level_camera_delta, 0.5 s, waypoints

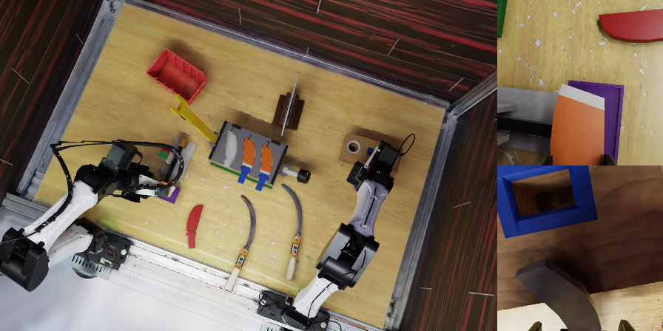R 342 1436 270, 10 97 22, 88 2 -47, 48. L -266 1380 237, 52 85 2, -25 18 -95, 31. Camera 1469, 0 98 21, 100 0 0

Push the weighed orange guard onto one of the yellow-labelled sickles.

R500487500501500500452 L500500500500500500469
